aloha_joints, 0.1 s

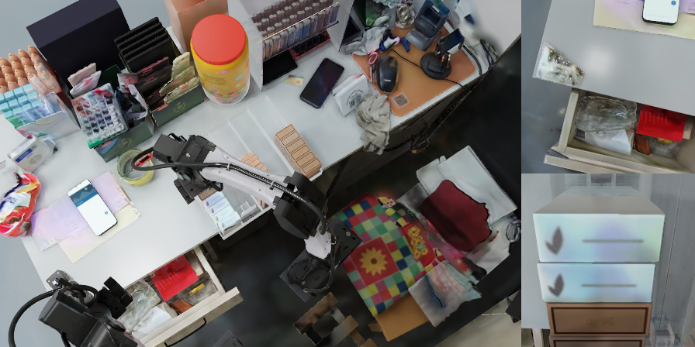R joints 17 107 94 -78 2 27, 336 -109 130, 1 -2 -100, -19 -98 2, 82. L joints 12 77 98 -84 7 12, 276 245 298, 47 -2 -88, -1 -100 1, 92. Camera 3 46 1442, 19 -20 -96, -72 -70 1
[0.214, 1.343, 1.703, -1.462, 0.126, 0.202, 1.00, 0.289, 1.868, 1.647, -1.356, 0.031, 0.479, 0.89]

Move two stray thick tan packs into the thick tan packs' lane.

[0.214, 1.343, 1.703, -1.462, 0.126, 0.202, 1.00, 0.287, 1.894, 1.590, -1.296, 0.012, 0.479, 0.91]
